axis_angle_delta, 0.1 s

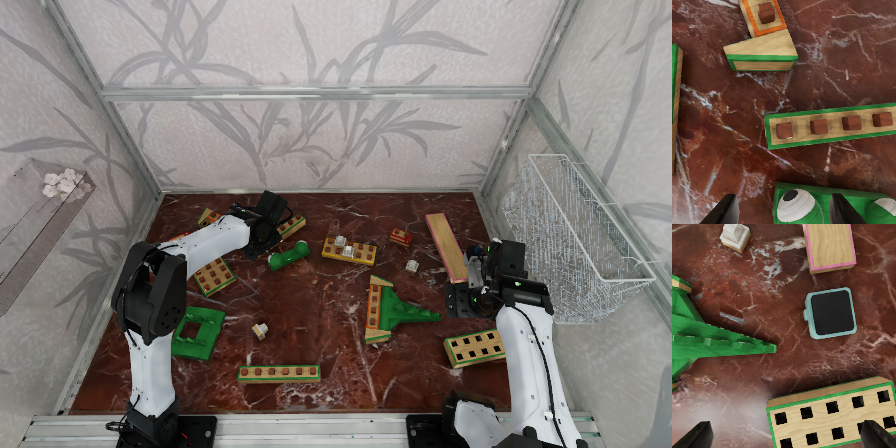R 230 -347 171, 43 -1 -90, -1 -100 1, 82. L 452 160 97, 48 22 -85, 62 -77 15, 52. Camera -130 -57 876, 64 0 -77, 0 -100 -1

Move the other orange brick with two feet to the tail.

right position: 0.0 0.0 0.0; gripper: 8.2
left position: 2.9 2.4 -0.4; rotation: -0.36 0.00 0.93 2.8; gripper: 5.1
